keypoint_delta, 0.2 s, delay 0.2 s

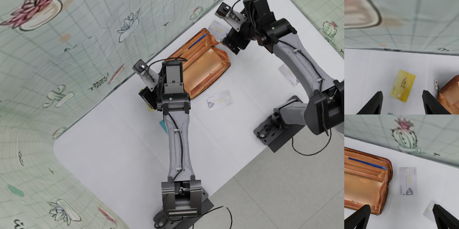R 186 1152 378, -40 87 29, 56 -2 83, 92. L -78 1145 194, -47 83 32, 69 12 71, 58. Camera 1280, 0 100 9, 100 0 0

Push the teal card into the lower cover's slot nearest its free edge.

R430499403531499419423500466 L417501427557501528505517496
